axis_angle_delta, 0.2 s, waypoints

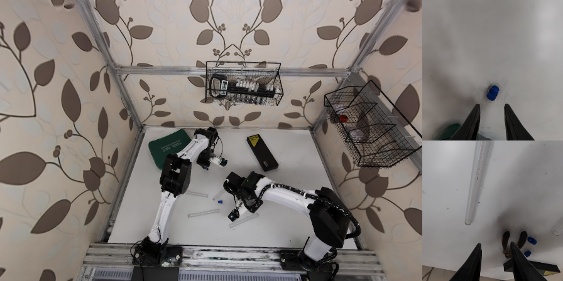R 213 -87 72, 14 -15 -98, 73 68 0, 36. L 433 123 41, -1 2 -100, -96 28 1, 31. Camera -98 69 918, 63 3 -78, 2 -100 -1

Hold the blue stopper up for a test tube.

right rotation: -0.42 -0.84 -0.34 0.1; gripper: 3.6
left position: 0.6 0.3 1.1; rotation: 0.29 -0.21 -0.93 19.5; gripper: 3.2
